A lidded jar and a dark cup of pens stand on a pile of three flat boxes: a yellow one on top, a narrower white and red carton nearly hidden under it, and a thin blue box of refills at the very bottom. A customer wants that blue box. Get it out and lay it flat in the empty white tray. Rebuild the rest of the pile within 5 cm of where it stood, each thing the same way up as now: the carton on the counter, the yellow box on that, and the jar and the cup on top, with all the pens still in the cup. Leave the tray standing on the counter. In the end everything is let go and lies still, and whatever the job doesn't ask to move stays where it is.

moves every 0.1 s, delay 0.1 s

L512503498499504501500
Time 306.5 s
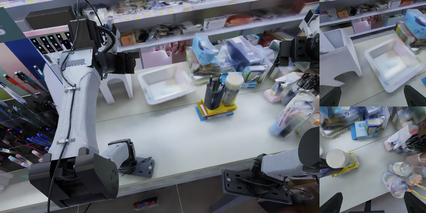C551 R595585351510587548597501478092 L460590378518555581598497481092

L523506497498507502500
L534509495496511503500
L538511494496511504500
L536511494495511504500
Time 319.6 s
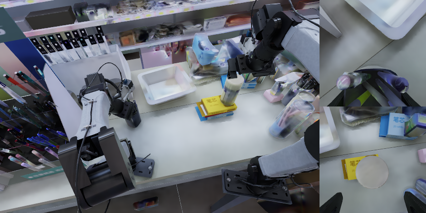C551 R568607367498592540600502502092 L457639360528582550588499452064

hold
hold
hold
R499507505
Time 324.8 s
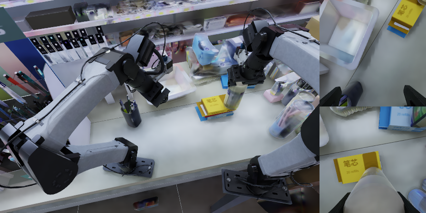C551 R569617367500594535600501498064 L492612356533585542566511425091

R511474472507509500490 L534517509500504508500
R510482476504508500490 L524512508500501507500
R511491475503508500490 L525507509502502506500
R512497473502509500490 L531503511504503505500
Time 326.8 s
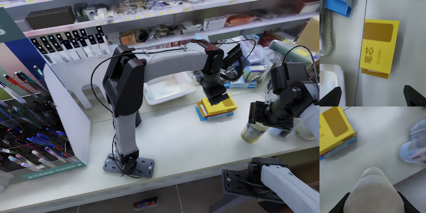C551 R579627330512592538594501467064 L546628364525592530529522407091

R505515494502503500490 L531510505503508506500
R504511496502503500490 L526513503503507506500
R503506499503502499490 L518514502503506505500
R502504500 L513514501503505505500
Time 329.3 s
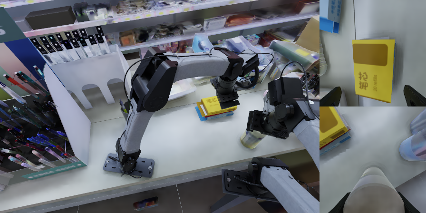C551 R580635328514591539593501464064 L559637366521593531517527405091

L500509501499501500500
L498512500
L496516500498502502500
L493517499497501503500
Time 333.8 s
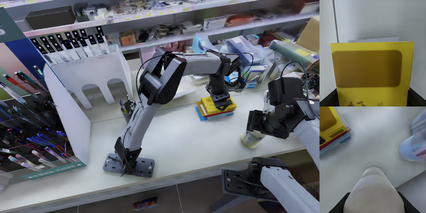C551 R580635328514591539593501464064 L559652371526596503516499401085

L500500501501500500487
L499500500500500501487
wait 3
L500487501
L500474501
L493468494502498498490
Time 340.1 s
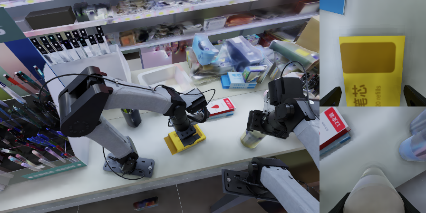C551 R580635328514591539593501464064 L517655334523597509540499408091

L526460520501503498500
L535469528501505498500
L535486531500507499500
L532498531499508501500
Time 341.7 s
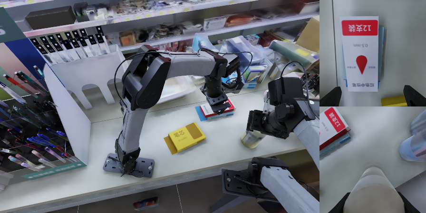C551 R580635328514591539593501464064 L552644363526596507522502402091

L514505515498505500500
L511506513498504500500
L509506512497504500500
L508506511497503501500
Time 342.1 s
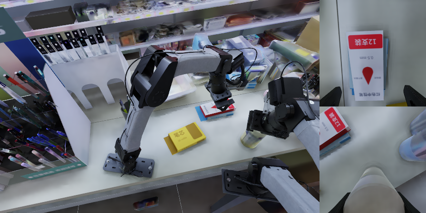C551 R580635328514591539593501464064 L556644366526596507519502402091

L507506511497503501500
L508506510498503500500
L507506510498503500500
L504506508497502500500
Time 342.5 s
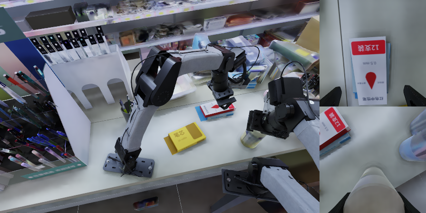C551 R580635328514591539593501464064 L558644368526596507518502402091

L502507507497502500500
L501507506497501500500
L501507505497501501500
L501507505
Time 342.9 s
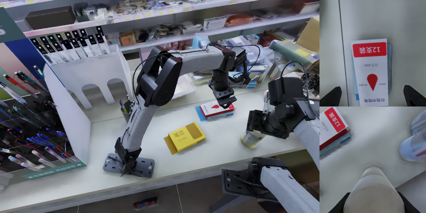C551 R580635328514591539593501464064 L559643368526596506517502401091

L501507505
L500506504
L500503502
hold
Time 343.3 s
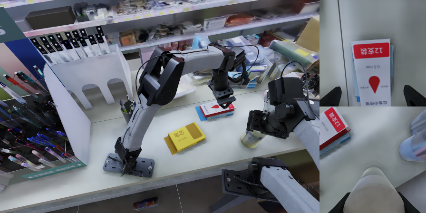C551 R580635328514591539593501464064 L559645370525597504517500401091

hold
hold
hold
hold
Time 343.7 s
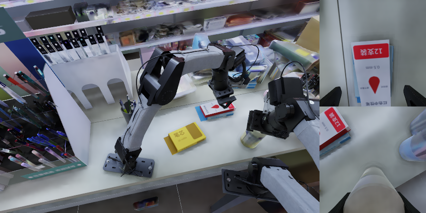C551 R580635328514591539593501464064 L559645369525597503516499401091

L499503500500499500494
L499506499500498500494
L498509499500497500500
L497512498500496500500
L494515496499495501500
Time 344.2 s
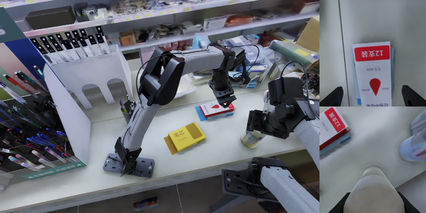C551 R580635328514591539593501464064 L560646370527596504516500401086

L494512496499495501500
L495509497500495501500
L496509497500496501500
L495510497500496501500
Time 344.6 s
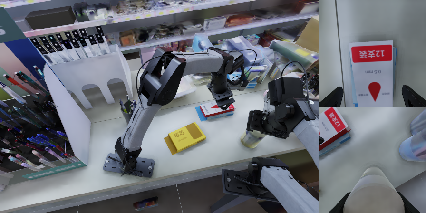C551 R580635328514591539593501464064 L560649370526596504519499402086

L495511497500496501500
L494512496500496501500
L495510497500496501500
L495510496500496502500
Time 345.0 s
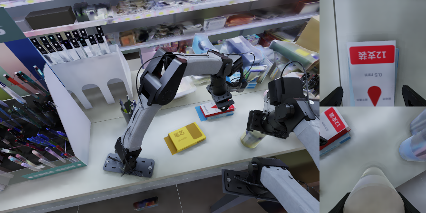C551 R580635328514591539593501464064 L559652369526596504520499402086

L496510497501497501500
L495513497501497501500
L494514496500497502500
L495512497500497502500
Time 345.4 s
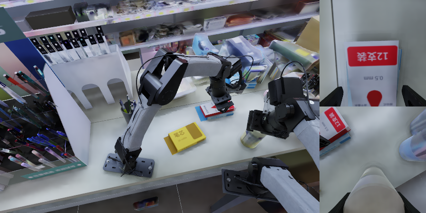C551 R580635328514591539593501464064 L559655369527596504521499402086

L496511497501498502500
L495511497500498502500
L494511496500498503500
L495510496500498503500
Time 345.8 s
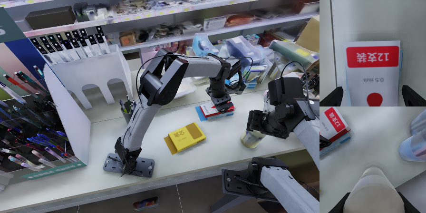C551 R580635328514591539593501464064 L560655370527596505521499402086

L495510497500498503500
L495510497500498503500
L495509497500498502500
L495508497
L496504498
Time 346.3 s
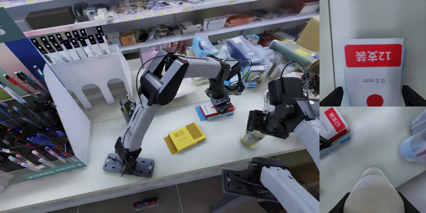C551 R580635328514591539593501464064 L558658369526597505522499403086

hold
L501497501
L501497500
L501497500
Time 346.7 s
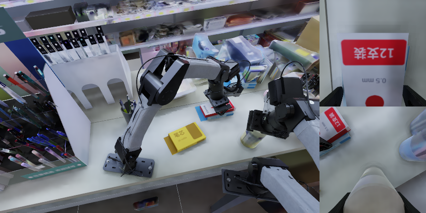C551 R580635328514591539593501464064 L558658369525597505523499403086

L501497500
L501498500
L501498500
L500498500
L500498500
L500498500
L500497500
L500497500
L500497500
L501497500
L501497500
L501497500
L501497500
L501498500501500500464
L501497500501500500464
L501498500501500500483
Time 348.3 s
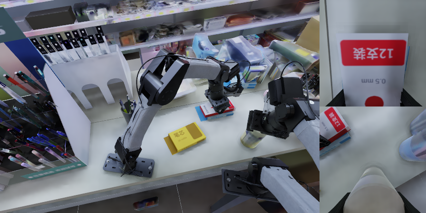C551 R580635328514591539593501464064 L558658369525597505523499403065

L501497500500500500485
L501497499500500500486
L501497500500500499486
L501498500
L501498500
L501498500
L501498500
L500487500
L500477499
L492471492501499499490
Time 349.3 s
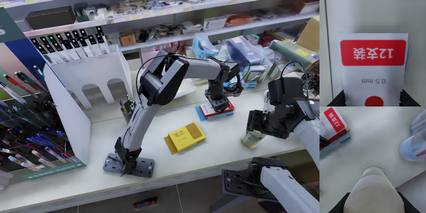C551 R580635328514591539593501464064 L556658368522597504523498403065

L487468486502497497490
L482473482502497497490
L474487477500496499490
L470500475499495501490
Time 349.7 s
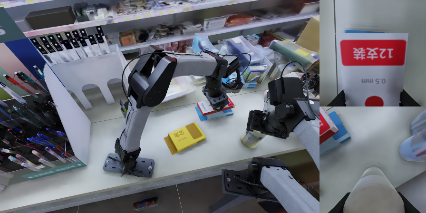C551 R580635328514591539593501464064 L552647364526596507525500403065

L468505473499495502490
L469504473499495501490
L469502474500494500490
L470502475500494500490
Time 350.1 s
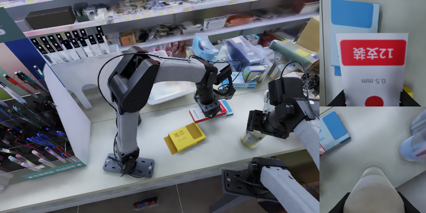C551 R580635328514591539593501464064 L541647354525597507528499404065

L470503475500494501490
L469504474499494501490
L470505476499494501490
L471507476499494501490
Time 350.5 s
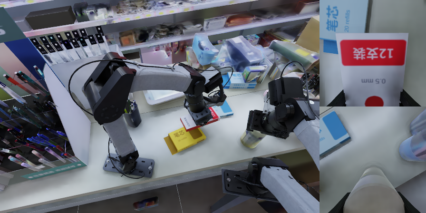C551 R580635328514591539593501464064 L529645344525596508533499406065

L473509477500495501490
L475510479500495501490
L484508488500496501490
L490513494499496501490
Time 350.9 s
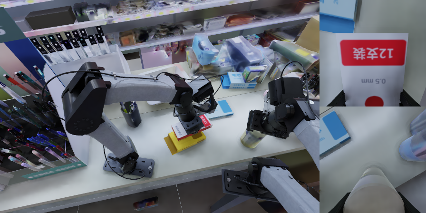C551 R580635328514591539593501464064 L521646336526596510537499407065

L492519496499497502490
L490522494499498503490
L491519495499498502490
L494515496
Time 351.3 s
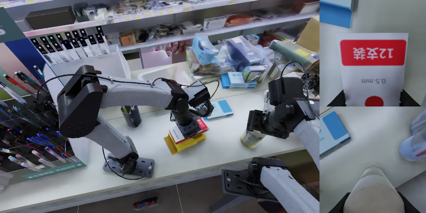C551 R580635328514591539593501464064 L519650335526596510538499408065

L496514498
L497515499
L497516500
L497517499499499503490
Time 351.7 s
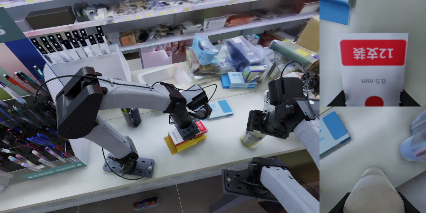C551 R580635328514591539593501464064 L519652335527596510539499408065

L496515499499499504490
L496513499499500504490
L496512499499500504490
L496512499499500504490
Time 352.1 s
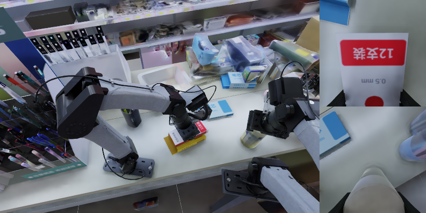C551 R580635328514591539593501464064 L519653335527596511539499408065

L496512499499500504490
L496512499498500504490
L496511499498500504490
L497507500
L499503501
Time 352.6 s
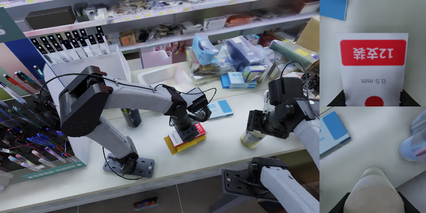C551 R580635328514591539593501464064 L518655334524597510539499408065

hold
hold
hold
hold
